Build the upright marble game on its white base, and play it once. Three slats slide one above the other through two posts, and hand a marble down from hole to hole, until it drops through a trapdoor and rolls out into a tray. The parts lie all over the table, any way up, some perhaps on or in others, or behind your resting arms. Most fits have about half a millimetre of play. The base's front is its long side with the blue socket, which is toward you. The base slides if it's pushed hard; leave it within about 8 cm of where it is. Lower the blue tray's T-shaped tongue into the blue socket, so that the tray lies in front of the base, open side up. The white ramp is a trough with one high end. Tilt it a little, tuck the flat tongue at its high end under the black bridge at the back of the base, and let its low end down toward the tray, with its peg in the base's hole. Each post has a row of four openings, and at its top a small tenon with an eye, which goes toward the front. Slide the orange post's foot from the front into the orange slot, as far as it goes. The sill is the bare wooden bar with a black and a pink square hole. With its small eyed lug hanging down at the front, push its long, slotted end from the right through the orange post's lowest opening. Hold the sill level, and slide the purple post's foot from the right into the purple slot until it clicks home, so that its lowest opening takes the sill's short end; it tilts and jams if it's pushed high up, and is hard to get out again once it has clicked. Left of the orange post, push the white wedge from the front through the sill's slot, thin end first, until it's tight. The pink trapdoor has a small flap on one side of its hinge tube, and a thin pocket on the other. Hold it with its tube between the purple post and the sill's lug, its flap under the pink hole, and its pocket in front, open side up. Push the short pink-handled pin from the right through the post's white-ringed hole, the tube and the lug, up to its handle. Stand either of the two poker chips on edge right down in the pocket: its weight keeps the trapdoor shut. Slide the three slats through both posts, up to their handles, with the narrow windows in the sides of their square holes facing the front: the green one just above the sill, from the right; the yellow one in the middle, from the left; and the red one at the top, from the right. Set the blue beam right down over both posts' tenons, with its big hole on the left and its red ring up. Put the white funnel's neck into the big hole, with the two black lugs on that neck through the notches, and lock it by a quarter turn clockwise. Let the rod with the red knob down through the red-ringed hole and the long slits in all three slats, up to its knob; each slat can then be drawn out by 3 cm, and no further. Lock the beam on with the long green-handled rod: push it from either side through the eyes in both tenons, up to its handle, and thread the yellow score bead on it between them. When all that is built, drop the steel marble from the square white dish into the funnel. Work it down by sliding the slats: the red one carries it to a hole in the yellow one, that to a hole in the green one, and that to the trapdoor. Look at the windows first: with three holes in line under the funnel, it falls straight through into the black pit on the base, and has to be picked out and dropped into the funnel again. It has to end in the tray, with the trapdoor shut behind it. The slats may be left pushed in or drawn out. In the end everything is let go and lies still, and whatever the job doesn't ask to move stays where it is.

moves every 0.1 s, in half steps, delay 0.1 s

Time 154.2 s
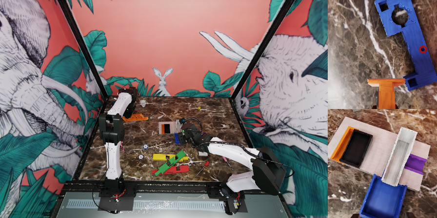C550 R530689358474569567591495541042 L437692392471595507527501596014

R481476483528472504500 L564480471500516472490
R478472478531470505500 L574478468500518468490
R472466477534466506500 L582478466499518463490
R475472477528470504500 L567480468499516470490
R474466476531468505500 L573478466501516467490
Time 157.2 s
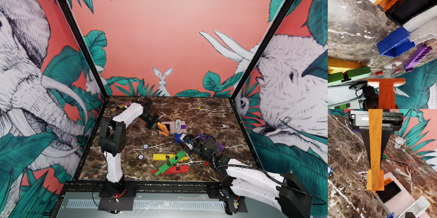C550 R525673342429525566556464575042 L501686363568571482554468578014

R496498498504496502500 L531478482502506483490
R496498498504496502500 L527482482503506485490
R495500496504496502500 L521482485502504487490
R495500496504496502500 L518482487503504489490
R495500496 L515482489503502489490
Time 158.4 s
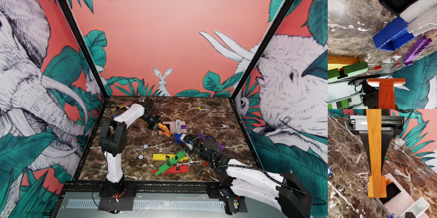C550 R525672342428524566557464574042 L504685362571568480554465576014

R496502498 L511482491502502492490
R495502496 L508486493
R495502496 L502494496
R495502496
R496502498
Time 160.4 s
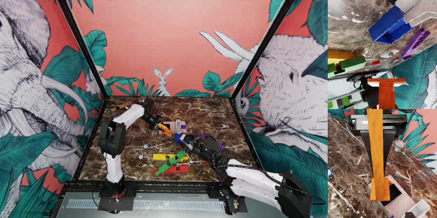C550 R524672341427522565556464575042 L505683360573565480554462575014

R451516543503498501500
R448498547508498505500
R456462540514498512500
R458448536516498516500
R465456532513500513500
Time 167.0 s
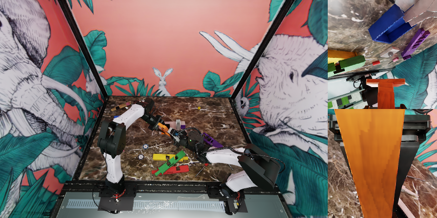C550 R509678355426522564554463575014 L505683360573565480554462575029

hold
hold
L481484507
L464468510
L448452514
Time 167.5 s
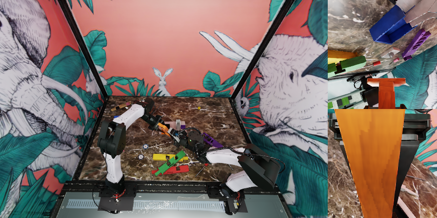C550 R509678354426522564554463575014 L505682360573566480554463575029

L438448518
R498502501499512505490 L435486512500500493500
R494506501494524510490 L438528509501498486500
R493504504494528513490 L451546503497498483500
R489504504491532517490 L457552509503498477500
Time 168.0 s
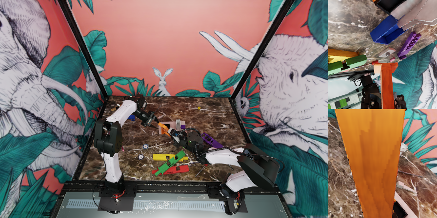C550 R509679354430522567558464573014 L493679364574565484551461577029

R494500510491538519490 L460548523512496472500
R495494512492536518490 L467544522510498473500
R494492513493538520490 L461550528510496473500
R491488517495540524490 L460558530511496471500
R489484516497536523490 L466560520507496473500
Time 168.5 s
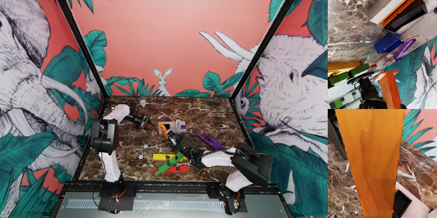C550 R508683354442524578572471563014 L483687367581557490543452577029

R488490514496540525490 L479544515504498479500
R488494514494546529490 L496520509504500484500
R485504514492550530490 L506506506504502486500
R487514513492552530490 L506508503498502489500
R494524513491556528490 L504508500497500490500
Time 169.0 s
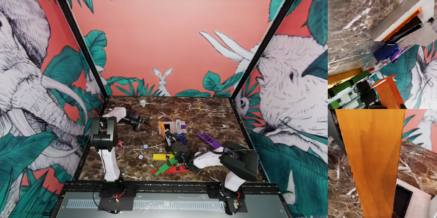C550 R505686355459523588587481546014 L479692369585552494538447576029

R497536511490556527490 L504510500495500491500
R501534506492546521490 L504510500495500491500
R505528504494538517490 L504510500495500491500
R506522503495530512490 L504510500495500491500
R501520502497526511490 L504510500495500491500
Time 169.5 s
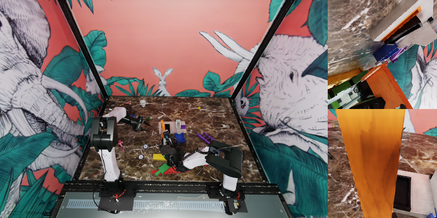C550 R503692356480524595597495522014 L479692369585552494538447575029

R497522499496522509490 L504510500495500491500
R496524498495522508490 L504510500495500491500
R497528499496518505490 L503510498496500493500
R498530501499514503490 L502508499
R501532502500512500490
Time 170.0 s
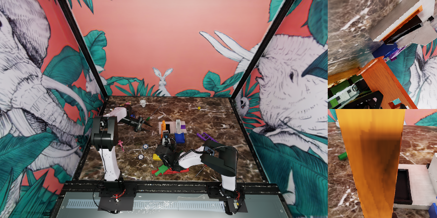C550 R503696357489526596599501511014 L480693369586550493537447576029

R501528502500510500490
R497518502501510502490
R495512503502508503490
R496514505501508502490
R498518504503508501490
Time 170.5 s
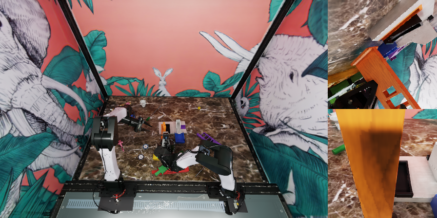C550 R503701358491527596600502509014 L480693369587549493536446576029

R498514504503508501490
R498506504503508501490
R498498504504508502490
R498494504504506502490
R499498503503506501490
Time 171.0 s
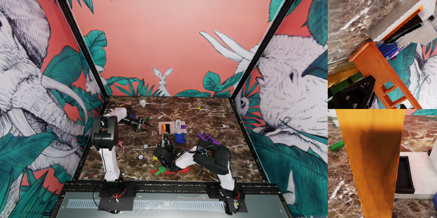C550 R503703358492528596600502508014 L480693369587549493536446576029

R499498503503506501490
R498498501503506501490
R500498507503506501490
R498498513503506501490
R498498517503506501490
R498498520502506503490
R498500517501506502490
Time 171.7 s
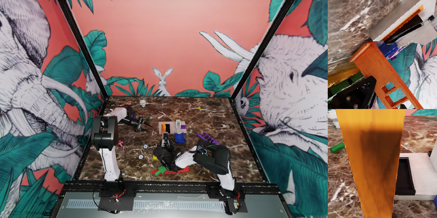C550 R503703359493527596600503507014 L480693369587549493536446576029

R494500510
R491502505
R493504504
R495506503
R494506501
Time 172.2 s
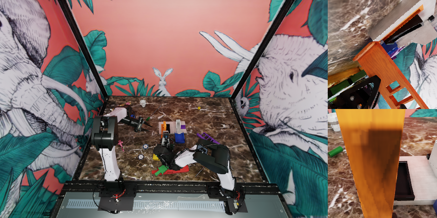C550 R503702360494527596600504505014 L480693369587549493536446576029

R494506501
R495506503
R495506503
R495506503
R495506503
R495506503
R497506502
R500504500
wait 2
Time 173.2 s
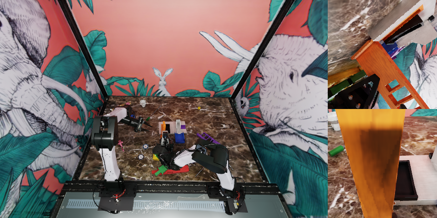C550 R502703361494527596600504505014 L480693369587549493536446576029

hold
R502500499505502497490
R502502499507502496490
R503502498509502495490
R504498500510502494490
R504494500509502495490
R506496499507500496490
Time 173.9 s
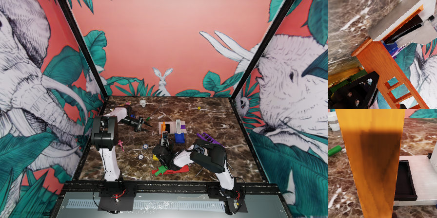C550 R502704361495525597600502504014 L480693369587549493536446576029

R505496497505500497490
R505498497
R507502496
R509502495
R509502495
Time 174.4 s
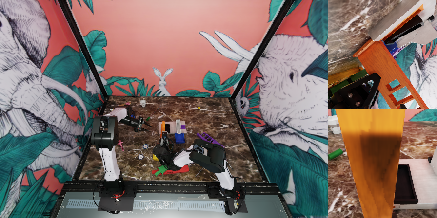C550 R502703361495523597600502504014 L480693369587549493536446576029

R509504495
R509504495
R509504495
R509504495
R509504495
R507504496
R505502497
hold
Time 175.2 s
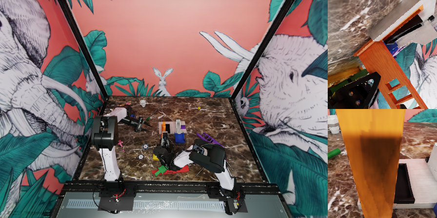C550 R503703361496523597600501504014 L480693369587549493536446576029

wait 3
R497500499
R497500502
R496500505501502502490
R494500506
R494498506
R492494507
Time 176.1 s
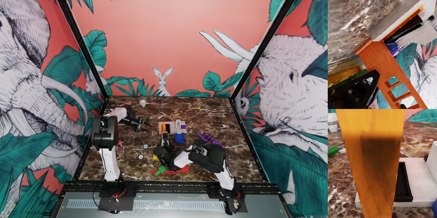C550 R504704361496523597600500504014 L480693369587549493536446576029

R491492505
R491492505
R491492505
R492492507
R491492505
R494492506
R494494506
R494494506
R493494504
R494494506
R494494506
R496494505
R496494505
R496494505
R496494505
R496494505
R495494503
R495496503
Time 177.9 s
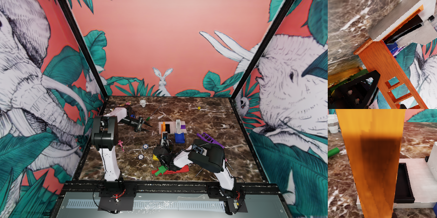C550 R503704361496522597600500504014 L480693369587549493536446576029

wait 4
R500500504
R502498508
R503498512
R502498515
R501496518
R497498518
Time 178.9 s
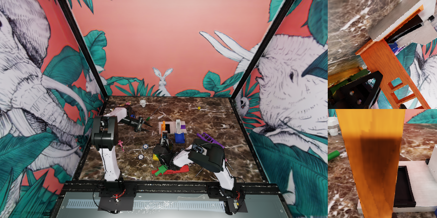C550 R503703363497522598600501503014 L480693369587549493536446576029

R498498520
R499498522
R499498522
R498500520499498498490
R497500515
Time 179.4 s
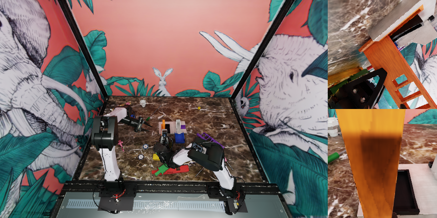C550 R502703366497522597600501503014 L480693369587549493536446576029

R499500510
R500500507
R499500505
R499500505
R499500505
R499500505
R499500505
hold
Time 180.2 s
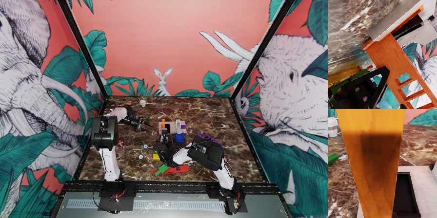C550 R502703367496522597600501504014 L480693369587549493536446576029

hold
hold
hold
hold
R499500498500498500520
R499500498500498500520
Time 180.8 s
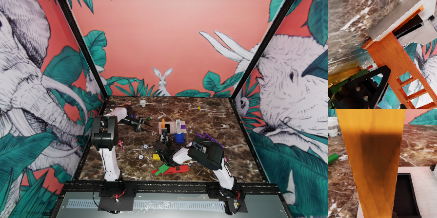C550 R502703367496523597600500504015 L480693369587549493536446576029

R499500498500500500517
R502504499
R502504499
R502504499
R501504497
R501504497
R502504499
R502504499
R501504497
R501504497
R501504497
R502504499
R501504497
R501504497
R501504497
R501504497
R502504499
R502504499
R501504497
R501504497
R501504497
R502504499
R501504497
R501504497
R502504499
R502504499
R501504497
R501504497
R502504499
R501500478 L470502508500492500500
R503496459 L440502517500482500500
R508494454 L431502520500478500500
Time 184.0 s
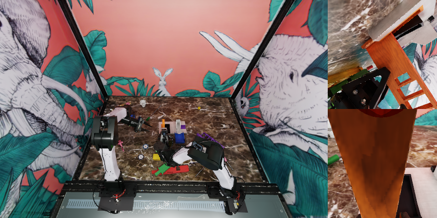C550 R502703367496522597600500504033 L477694370587549496534447578029

R509486441 L423500520500476500500
R513476439 L426498520503478501500
R514472445 L434496518503480501500
R519476461499500491500 L430496518503480501500
R525482479497494479500 L424496521503478501500
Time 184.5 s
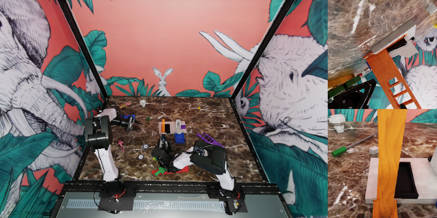C550 R501701357494523597600500506033 L462694374587549509521448583029

R526488489496494474500 L432496519503480501500
R523486491493488465500 L456496516503488501500
R517486490492484458500 L481496511
R521486488489480451467 L496496509
R522488490490478448467 L500494507
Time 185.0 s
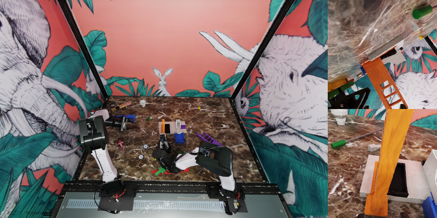C550 R503699355493526596598484512023 L452695376585549518511449585029

R525492492488478444488 L500492507
R525496492487478443500 L500492507
R524496490487476443500 L500492507
R523496491488476444500 L500494507
R521498492488476444500 L501492509
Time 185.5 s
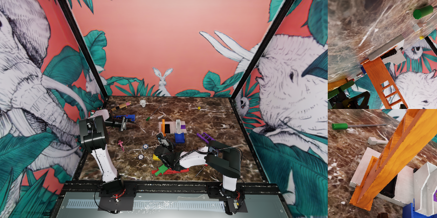C550 R505697355490534594587457525000 L452695376585549518511449585029

R519500493488476444500 L500494507
R517502493486476445500 L500494507
R510496494488476449500 L501496506
R505494497488476452500 L501496506
R502496499488474452500 L500496504
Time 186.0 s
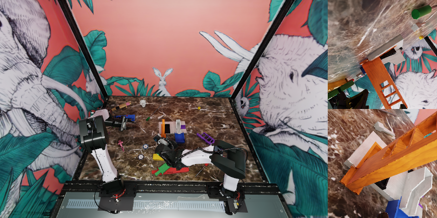C550 R508698354491544589564434539000 L452694376585549518512448585029

R501504502488474452500 L500496504
R499510503488474452500 L500496504
R493522504488472452500 L501496506
R489536504485472451500 L500496504
R487552505485472451500 L500496504
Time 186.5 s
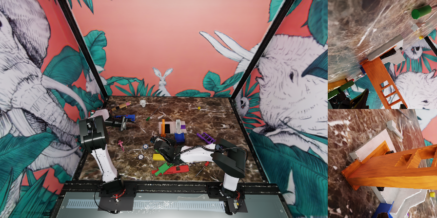C550 R507699356491551586538423550000 L452694376585549518512448585029

R487554505485474455500 L500496504
R489546504487478461500 L500496504
R494528501489484474500 L500496504
R494520501492486479500 L500496504
R497520499492488482500 L500496504
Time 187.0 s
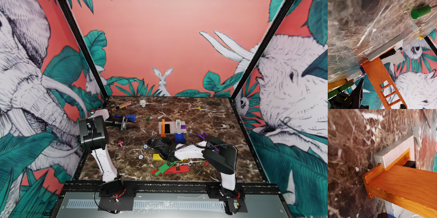C550 R504707357493558581514420559000 L452694376585549518512448585029

R496524500492488482500 L502498503
R497526502492490482500
R497524502492490482500
R497522502493490483500
R499518498494492485500
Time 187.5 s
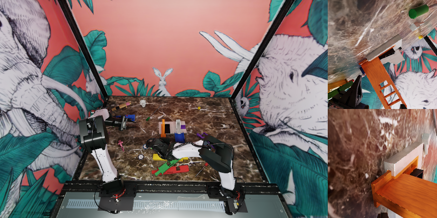C550 R502710358494561579504421561000 L452694377585549519512447584029

R502514496496494489500
R502510496495496491500
R502508496497496495500
R503506498495498496500
R502508496
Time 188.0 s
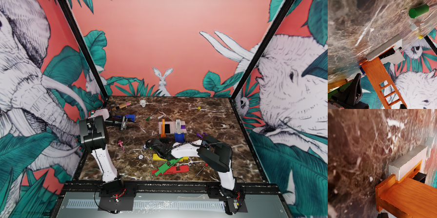C550 R502711358495562578499422562000 L452694377585549518512447584029

R505508497
R505508497
R505508497
R505506497
R505506497
R503506498
R503506498
R503504498
R502504499
R502504499
R502504499
R503504498
R503504498
R502504499
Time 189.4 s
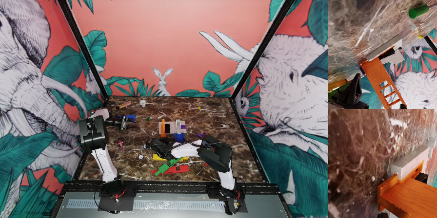C550 R502711358495563578498422563000 L452694377585549519512447584029

R502504499
R502504499
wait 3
R501502506
R500502512
R500502516
R498502517
R497500511
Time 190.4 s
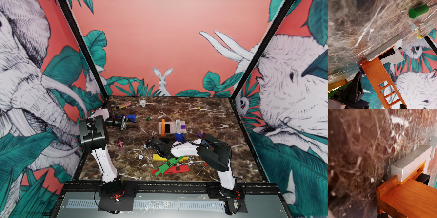C550 R503712360496564577498423564000 L452694377585549519512447584029

R494500506
R494498501
R494496501
R494496501
R494496501
R494496501
R494496501
R494496501
R494496501
R494496501
R496496500
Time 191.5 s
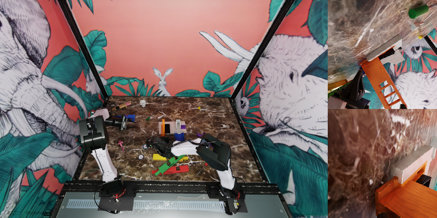C550 R503713361496564577497423564000 L452694377585549519512447584029

R496498500
hold
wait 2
R499498505
R499498510
R498498513
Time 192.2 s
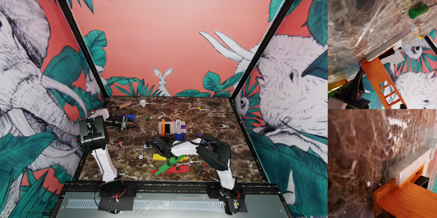C550 R502712361495564577497423564000 L452694377585549519512447584029

R500500516
R501500518
R500500516
R501500518
R502500520
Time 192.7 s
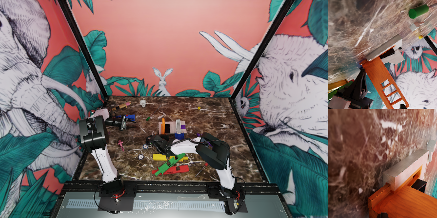C550 R502712364495564577497423564000 L452694377585549519512447584029

R503500517
R501498518
R499498519
R498498517
R501498518
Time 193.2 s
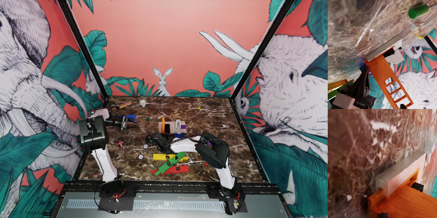C550 R502712367495564577497423564000 L452694377585549519512447584029

R501500518
R500500516
R501500518
R501500518
R501498518
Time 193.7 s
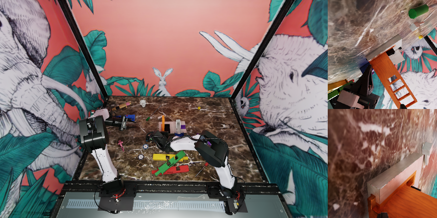C550 R501712369495564577497423564000 L452694377585549519512447584029

R499498519
R500498521
R500500516
R501500518
R501500518
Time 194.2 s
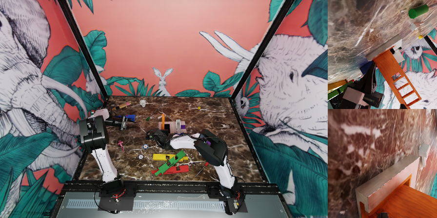C550 R501712373495564577497423564000 L452694377585549519512447584029

R501498518
R501498518
R499498519
R500500516
R503500512
